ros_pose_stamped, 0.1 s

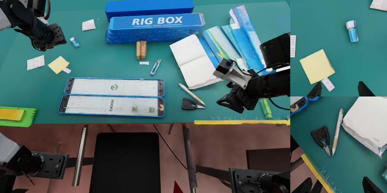R 269 -256 128, 22 34 -91, 85 -53 0, 75. L 473 405 120, 40 21 -89, 44 -90 -1, 54. Camera 57 -23 568, 39 7 -92, 8 -100 -5
right_pose: {position: {x: 0.2687, y: -0.2557, z: 0.1283}, orientation: {x: -0.856, y: -0.473, z: -0.184, w: 0.099}}
right_gripper: {position: 0.0750}
left_pose: {position: {x: 0.4727, y: 0.4048, z: 0.1201}, orientation: {x: -0.948, y: -0.221, z: -0.224, w: 0.058}}
left_gripper: {position: 0.0544}

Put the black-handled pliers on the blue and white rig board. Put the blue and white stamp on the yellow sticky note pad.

right_pose: {position: {x: 0.2645, y: -0.2250, z: 0.1047}, orientation: {x: -0.813, y: -0.542, z: -0.176, w: 0.121}}
right_gripper: {position: 0.0736}
left_pose: {position: {x: 0.5096, y: 0.4024, z: 0.1039}, orientation: {x: -0.931, y: -0.266, z: -0.240, w: 0.070}}
left_gripper: {position: 0.0543}
